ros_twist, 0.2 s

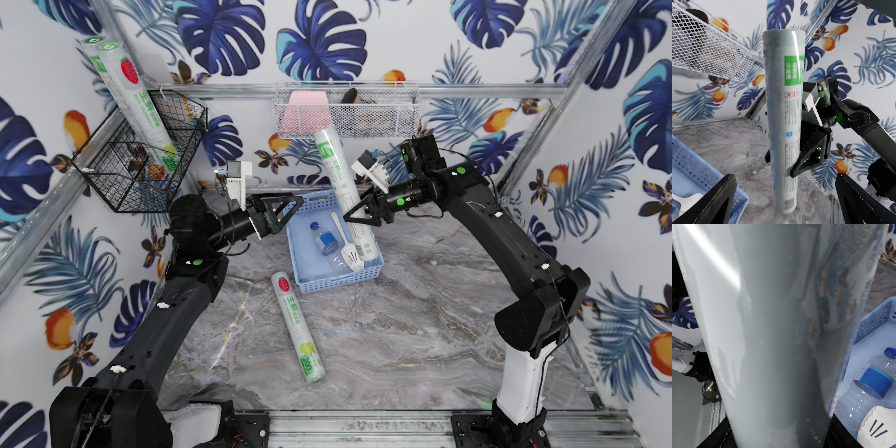R 381 22 311, 0 89 -45, 87 -22 -44, 48. L 362 149 371, 51 -86 7, -71 -38 59, 75. Camera -56 61 808, 63 0 -78, 0 -100 0

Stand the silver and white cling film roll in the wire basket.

right_twist: {linear: {x: 0.001, y: 0.002, z: 0.001}, angular: {x: 0.00, y: 0.00, z: 0.00}}
right_gripper: {position: 0.006}
left_twist: {linear: {x: 0.055, y: -0.121, z: -0.006}, angular: {x: 0.01, y: 0.02, z: -0.02}}
left_gripper: {position: 0.076}
